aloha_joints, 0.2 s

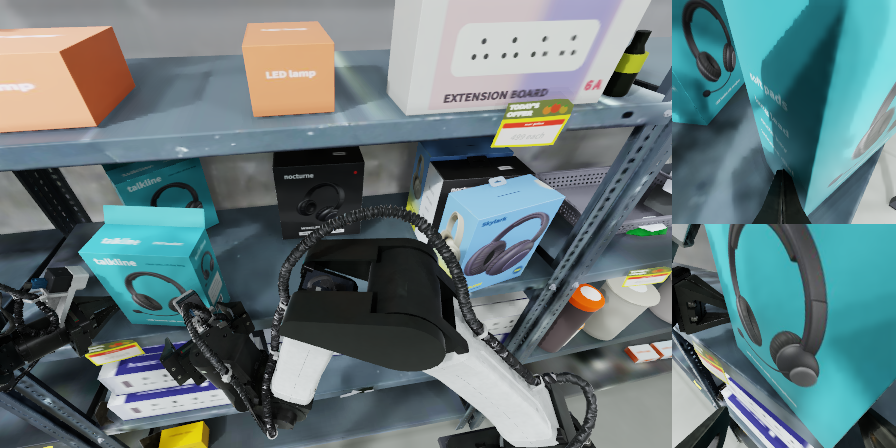R joints 70 134 58 61 33 7, 269 155 45, 79 57 -22, 59 -81 3, 94. L joints 26 110 25 47 67 39, 338 301 54, 68 -69 -25, -72 -69 -5, 0. Camera -81 -36 547, 75 -13 -65, -17 -99 0
[0.447, 1.917, 0.432, 0.819, 1.162, 0.675, 0.00, 1.221, 2.341, 1.018, 1.061, 0.575, 0.115, 1.00]

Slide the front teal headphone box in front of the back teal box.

[0.507, 1.865, 0.443, 0.647, 1.279, 0.743, 0.00, 1.180, 2.274, 0.985, 1.028, 0.560, 0.129, 1.00]
